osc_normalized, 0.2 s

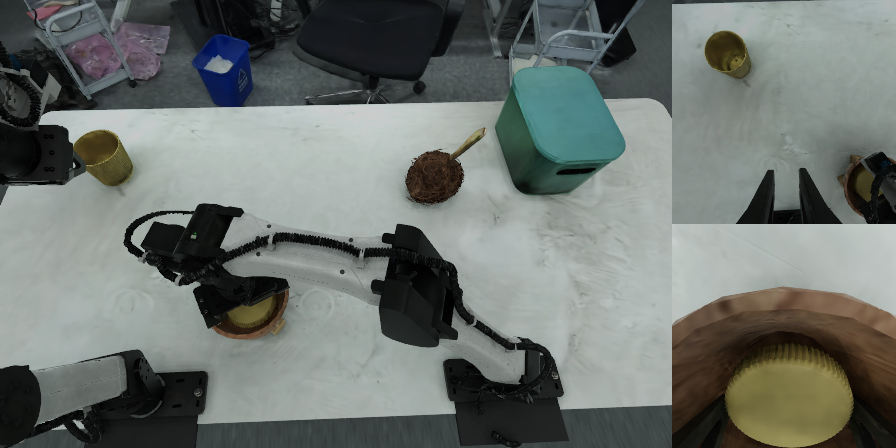R 138 129 79, -1 0 -100, 44 -90 0, 91. L 274 343 295, 45 -3 -89, -3 -100 2, 19. Camera -59 -8 728, 46 -3 -89, -4 -100 1

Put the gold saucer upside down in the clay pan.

[0.001, -0.004, -0.006, 0.000, 0.000, 0.000, -0.78, 0.000, 0.000, 0.000, 0.000, 0.000, 0.000, 0.57]
